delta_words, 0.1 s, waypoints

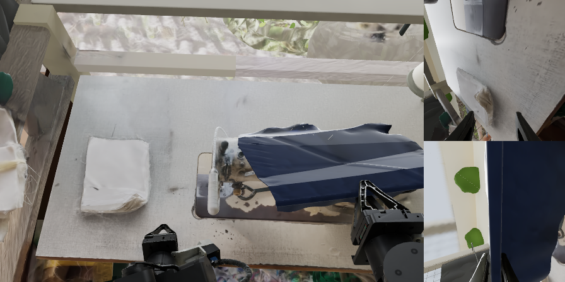R 225 469 137, 2 40 92, 5 92 -40, 16. L -103 739 111, -7 75 66, 6 66 -75, 48. Camera 822, 0 91 42, 100 0 0

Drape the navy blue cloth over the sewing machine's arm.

R right 5 down 33 near 1 tipaway 2 cw 3 tipright 1 close 16 L right 0 tipaway 0 open 1
